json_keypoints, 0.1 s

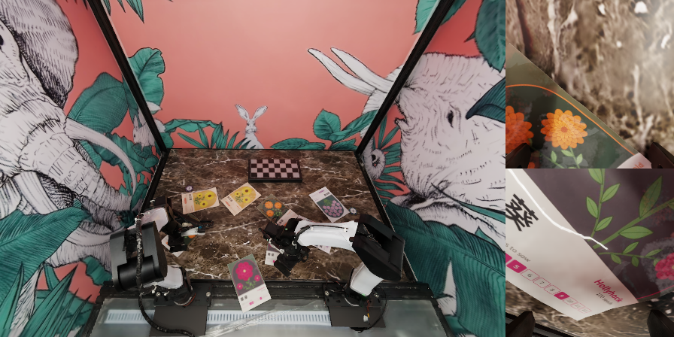R 105 -100 18, -14 -13 -98, 70 -72 0, 89. L 207 336 16, 7 -21 -98, -99 -10 -5, 94. Camera -124 61 883, 64 0 -77, 0 -100 1
{"right": {"points": [121.5, -84.7, 136.3, 67.1, -61.3, 18.5, 143.4, -139.6, 18.4]}, "left": {"points": [198.4, 360.9, 133.3, 150.2, 329.8, 13.6, 263.2, 341.4, 19.0]}}

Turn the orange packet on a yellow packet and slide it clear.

{"right": {"points": [122.1, -84.8, 137.1, 67.5, -61.1, 19.3, 144.2, -139.7, 19.2]}, "left": {"points": [196.5, 371.9, 130.0, 140.5, 341.2, 13.5, 254.2, 346.7, 13.1]}}
